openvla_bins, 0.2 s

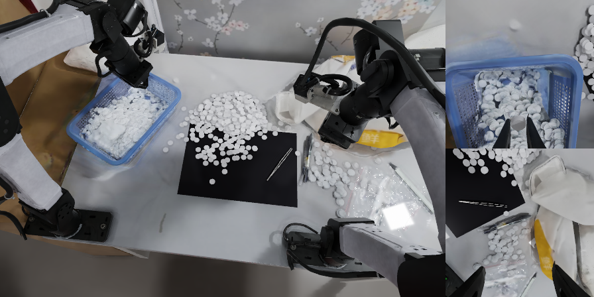R 229 -51 602, -5 17 98, 51 -84 18, 69. L -211 -170 750, 11 28 95, 80 55 -26, 15. Camera 704, -1 -44 -90

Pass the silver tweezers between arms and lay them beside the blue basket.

123 132 132 127 126 111 166 127 126 130 128 128 126 25
